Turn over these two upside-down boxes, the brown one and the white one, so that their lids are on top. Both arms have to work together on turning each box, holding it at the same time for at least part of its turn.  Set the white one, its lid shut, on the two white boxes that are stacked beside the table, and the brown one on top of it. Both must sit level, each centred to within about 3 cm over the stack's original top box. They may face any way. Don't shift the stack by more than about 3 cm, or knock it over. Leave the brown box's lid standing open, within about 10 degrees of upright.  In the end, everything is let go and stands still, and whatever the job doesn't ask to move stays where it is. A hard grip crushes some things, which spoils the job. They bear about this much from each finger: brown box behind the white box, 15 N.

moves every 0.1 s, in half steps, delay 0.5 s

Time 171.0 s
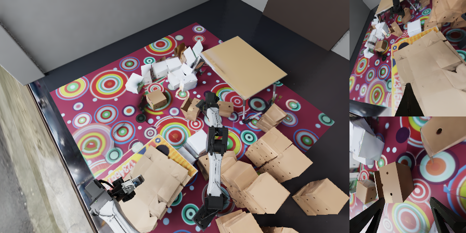C560 R552773426497585552572538442090 L453724296543565563554537425000

R463468501511448474500
R462468500509448476500
R463468501509448476500
R462466502511448477500
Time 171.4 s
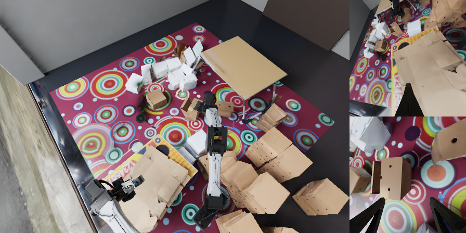C560 R550774425496585552588528462090 L453724296543565563554537425000

R462468502511446477500
R460468501511446477500
R463466501509460484500
R468466502507472493500
